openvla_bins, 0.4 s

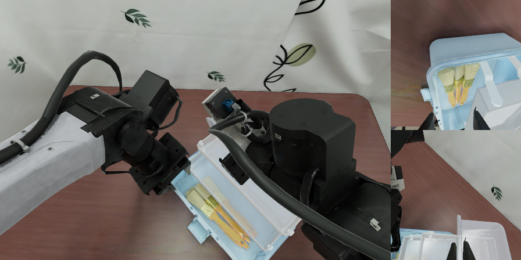R 50 0 415, -46 -38 81, 72 -69 9, 5. L -33 98 475, 39 49 78, 70 -71 9, 36. Camera 573, 0 -49 -87

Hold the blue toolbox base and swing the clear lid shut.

114 143 130 144 145 118 3 103 95 140 109 140 108 100
